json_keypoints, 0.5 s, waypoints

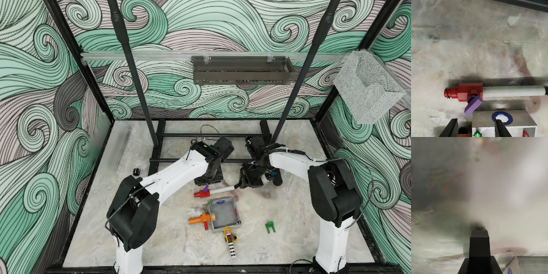R 341 -95 33, -7 37 -93, -98 -20 -1, 14. L 319 58 120, 22 1 -97, 18 -98 3, 33. Camera -52 74 844, 63 -1 -78, -1 -100 1
{"right": {"points": [348.8, -139.7, 143.9, 357.5, -91.9, 32.9, 324.2, -98.6, 32.5]}, "left": {"points": [292.5, 57.2, 236.7, 324.2, 32.2, 120.7, 314.6, 84.5, 119.0]}}

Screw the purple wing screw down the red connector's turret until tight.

{"right": {"points": [349.2, -141.2, 143.6, 351.7, -96.0, 32.0, 332.0, -99.8, 31.8]}, "left": {"points": [305.2, 61.1, 220.6, 313.1, 34.0, 100.9, 304.6, 87.1, 100.4]}}
